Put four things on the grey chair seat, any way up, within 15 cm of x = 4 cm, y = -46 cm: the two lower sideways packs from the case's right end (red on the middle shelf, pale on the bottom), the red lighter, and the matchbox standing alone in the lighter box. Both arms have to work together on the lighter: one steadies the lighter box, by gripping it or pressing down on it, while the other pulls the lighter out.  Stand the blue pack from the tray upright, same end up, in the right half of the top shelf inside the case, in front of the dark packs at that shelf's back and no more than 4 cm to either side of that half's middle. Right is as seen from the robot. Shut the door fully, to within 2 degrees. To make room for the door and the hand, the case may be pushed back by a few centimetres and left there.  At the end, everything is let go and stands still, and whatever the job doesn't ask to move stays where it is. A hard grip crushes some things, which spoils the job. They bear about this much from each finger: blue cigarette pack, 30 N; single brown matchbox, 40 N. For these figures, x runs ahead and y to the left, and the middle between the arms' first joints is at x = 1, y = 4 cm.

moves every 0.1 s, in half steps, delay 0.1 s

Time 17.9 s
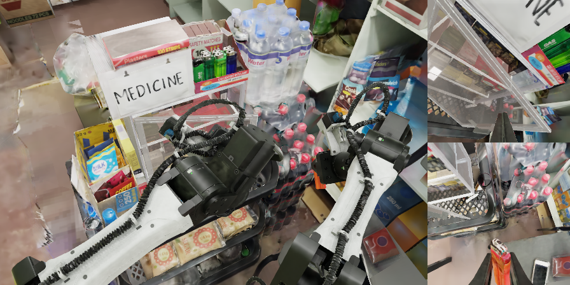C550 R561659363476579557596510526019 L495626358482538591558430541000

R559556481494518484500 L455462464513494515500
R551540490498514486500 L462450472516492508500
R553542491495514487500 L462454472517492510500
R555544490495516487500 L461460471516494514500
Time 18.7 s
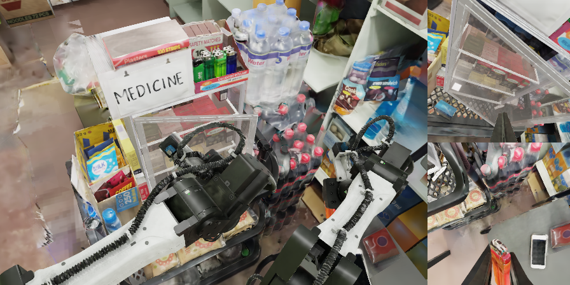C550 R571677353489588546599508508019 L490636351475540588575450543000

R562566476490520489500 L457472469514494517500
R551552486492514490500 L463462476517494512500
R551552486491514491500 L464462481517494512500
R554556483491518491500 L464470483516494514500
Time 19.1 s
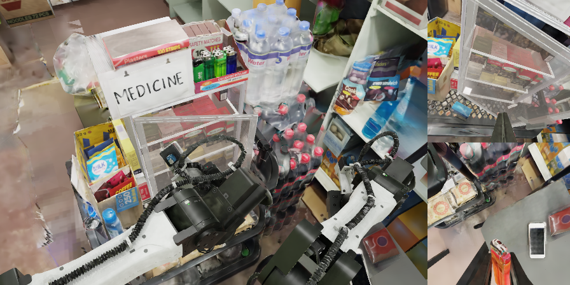C550 R576685348494591541600506499019 L487641348472540587581461544000

R557572471485522493500 L462480482516494518500
R547556480490518493500 L468470488517494510500
R548554478490518493500 L469472495520494509500
R549556474489520495500 L471478500521496507500
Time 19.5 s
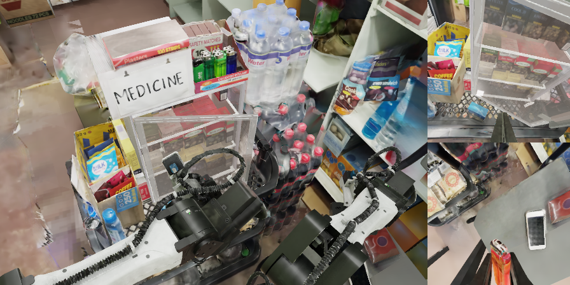C550 R580695343498594533599505491019 L483648346467540586586476544000

R550572463486524498500 L468490503521496512500
R540556475488520497500 L476472509523494502500
R539556472488520497500 L481472518526494501500
R543558469488522497500 L477480527528494502500
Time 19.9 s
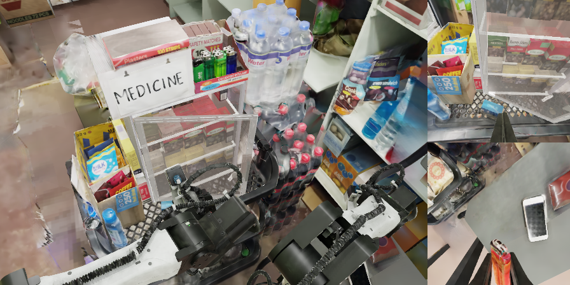C550 R583704337500597525598505482019 L480657344465540585590490542000

R542574456485528500500 L469500530525494507500
R534558465489522499500 L476482529526492501500
R535556468488522497500 L482472534530494496500
R538560465488522497500 L484474539530494496500
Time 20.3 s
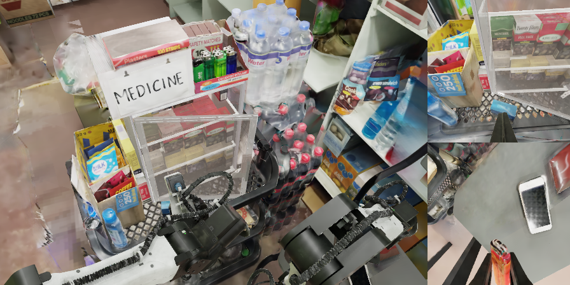C550 R586713331500598518596505472019 L476667345462539584591502541000

R537574453485526500500 L475494541528494502500
R531560461487522500500 L483476536528492497500
R533558462487522499500 L486470544529492494500
R535564461487522499500 L486472551528492491500
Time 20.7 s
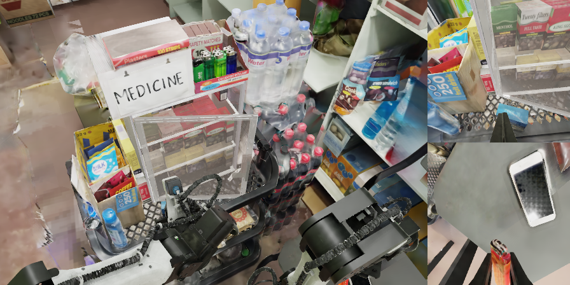C550 R589722324498599510593505463019 L472674348460536584592509539000

R532574453485526500500 L476484553528492493500
R526580453485524500500 L472486562526494492500
R526574462486520498500 L478480567526496486500
R527562470489518495500 L486468564528498482500
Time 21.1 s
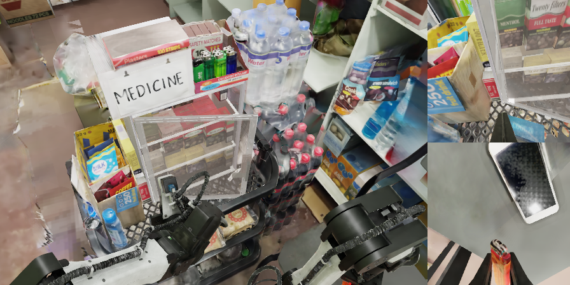C550 R591732318497600503588505454019 L466680353457534584590513541000

R525554479494514495500 L498456547528498482500
R523548484496512494500 L509448533528498482500
R517546488497510497500 L511446525525498483500
R511538490496508498500 L508450521525496483500
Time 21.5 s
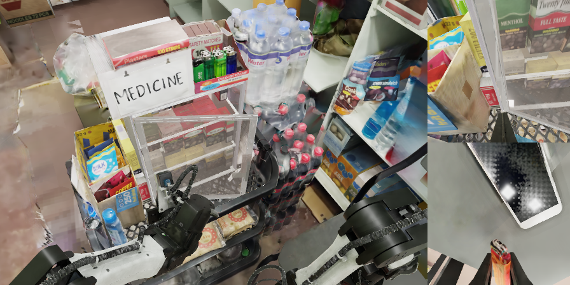C550 R593739315497600500586502450019 L464681358458533584591512541000

R508532493496506498500 L506450520523496484500
R506530492499506497500 L504450520525494485500
R506530492498506499500 L503454517522494486500
R502532492498506499500 L504456515520496485500
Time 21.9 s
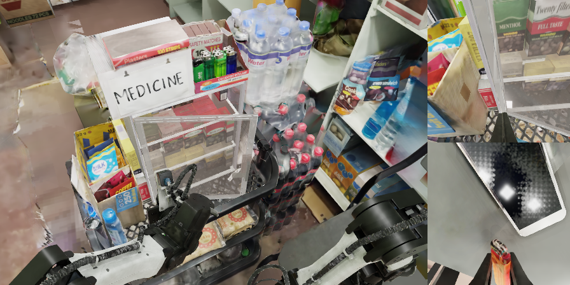C550 R594743315498600500586501449019 L464680359459532585591509540000

R502532492498506499500 L503462512518496489500
R502530492498506499500 L502466510515496491500
R502524492498506499500 L502472505511496494500
R502518492497506501500 L499480502506496496500
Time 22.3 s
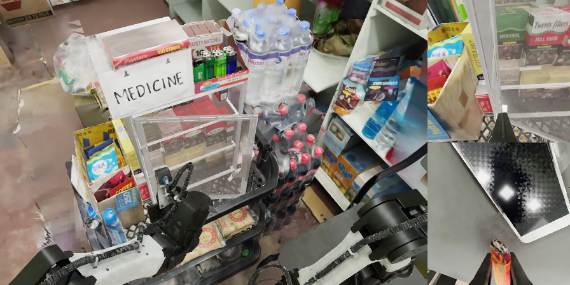C550 R594746315499600500586501449019 L465677360459528587591503542000

R500514491497506501500 L499484502
R498514490497506501500 L500490500
R500514491497506501500 L499496497
R498514490497506501500
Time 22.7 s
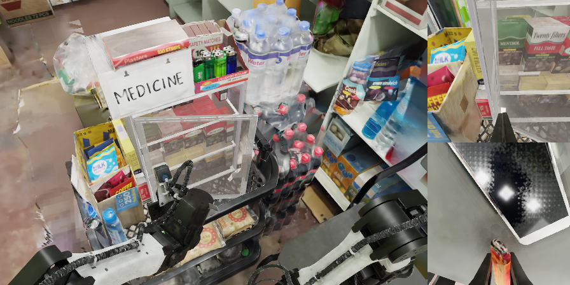C550 R595746315499600500586501449019 L465675361458527587590501543000

R497512492498506504500 L499504497
R500506496 L499506497
L499506497
L499506497
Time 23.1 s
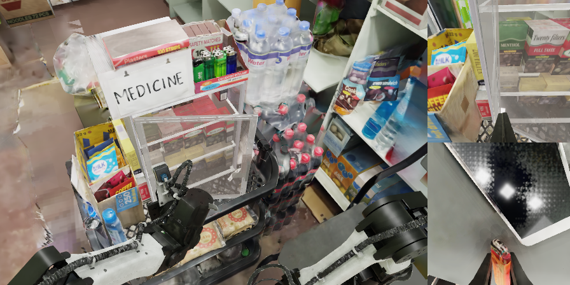C550 R594748314498600499585501447019 L465674361458526587590500543000

R504500502 L501506498
R504500502 L501504498
R504500502
R504498502
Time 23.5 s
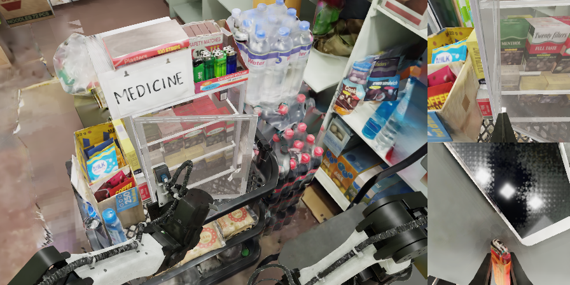C550 R594748314498600499585502447019 L465675360458527587590501543000

R504498502
R504498502
R504498502
R504498502
R504498502
hold
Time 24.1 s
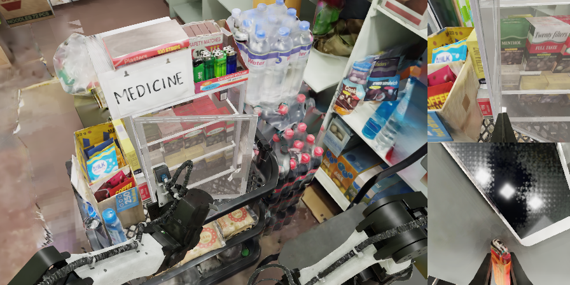C550 R594748314498600499585501447019 L464675360458527587590501543000

hold
hold
hold
R498500499500500500526
R498500499500500500526
